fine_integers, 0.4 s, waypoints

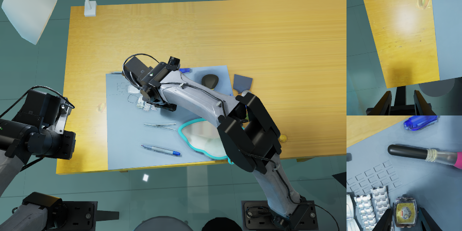R 350 11 20, 31 -12 -94, -34 -94 1, 39. L 177 276 105, 18 -2 -98, -12 -99 0, 33. Camera 2 0 839, 33 -1 -94, 0 -100 1
34967,1065,2016,29861,-5273,5067,3863,17686,27588,10510,31133,-1865,2779,3343

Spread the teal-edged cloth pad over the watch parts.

35062,1738,5816,30395,-4689,4089,3798,17694,27579,10522,31131,-1871,2784,3360
